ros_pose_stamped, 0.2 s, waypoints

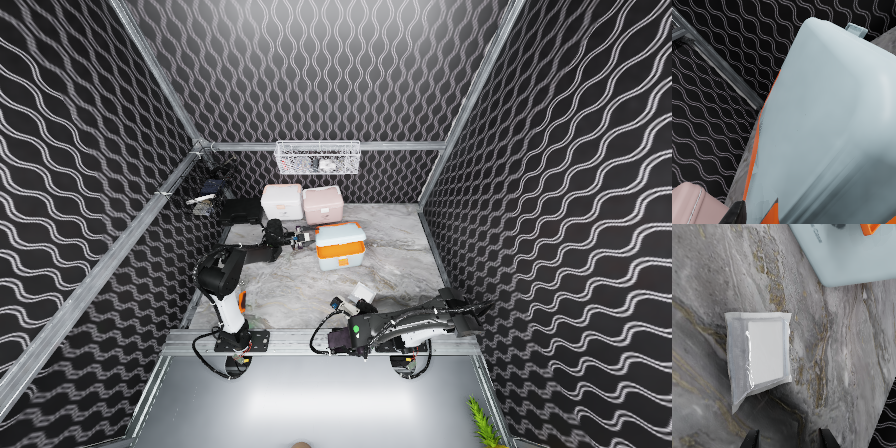R 102 -151 130, 72 -8 -68, 59 -45 68, 30. L 386 29 179, 21 -98 -8, -78 -12 -62, 46. Camera -119 -57 879, 63 0 -78, 0 -100 0
right_pose: {position: {x: 0.1016, y: -0.1510, z: 0.1302}, orientation: {x: 0.789, y: 0.469, z: 0.317, w: 0.239}}
right_gripper: {position: 0.0299}
left_pose: {position: {x: 0.3856, y: 0.0286, z: 0.1792}, orientation: {x: 0.388, y: -0.623, z: 0.639, w: 0.231}}
left_gripper: {position: 0.0460}

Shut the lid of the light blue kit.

right_pose: {position: {x: 0.1035, y: -0.1595, z: 0.1310}, orientation: {x: 0.779, y: 0.475, z: 0.311, w: 0.264}}
right_gripper: {position: 0.0308}
left_pose: {position: {x: 0.3606, y: 0.0197, z: 0.1978}, orientation: {x: 0.274, y: -0.660, z: 0.688, w: 0.129}}
left_gripper: {position: 0.0448}
